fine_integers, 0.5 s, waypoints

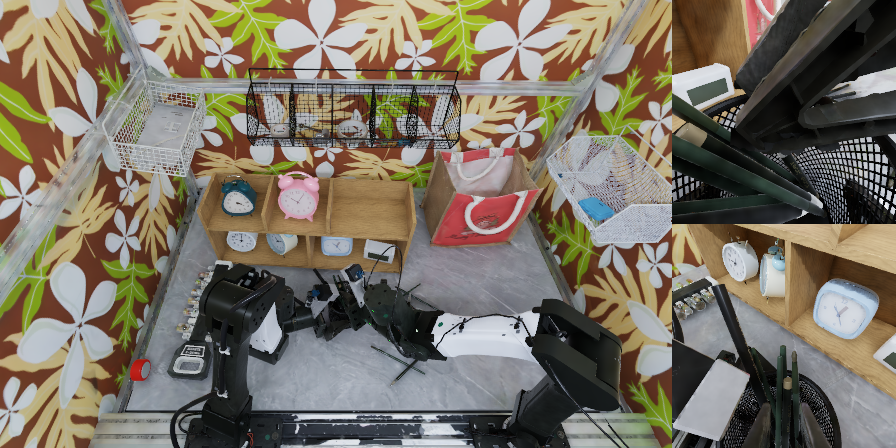R 284 61 119, 71 53 -46, 60 -80 0, 20. L 282 66 47, 34 -92 -19, -94 -35 1, 83. Camera -124 97 872, 64 -1 -77, 0 -100 1
28406,6141,11936,-23100,-7760,-14016,2004,28192,6580,4652,16356,-11221,13358,8324

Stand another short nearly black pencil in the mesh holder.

26681,5243,12164,-23012,-8797,-13769,2014,28178,6574,4649,16353,-11221,13351,7755
